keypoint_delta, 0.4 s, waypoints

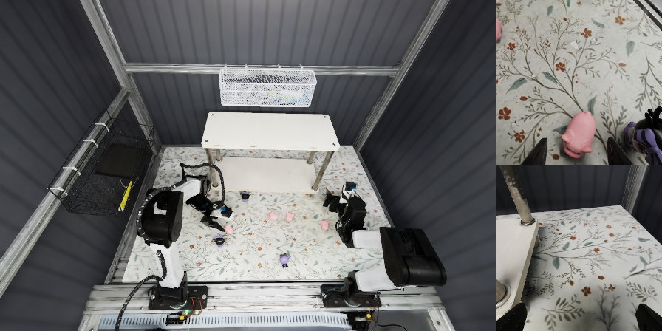R 405 789 493, 14 31 94, 99 0 -15, 94. L -86 833 371, 64 71 -31, -44 1 -90, 51. Camera 885, 1 77 64, 100 -1 0

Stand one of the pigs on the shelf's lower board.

R500500500 L512540491504501506498501499
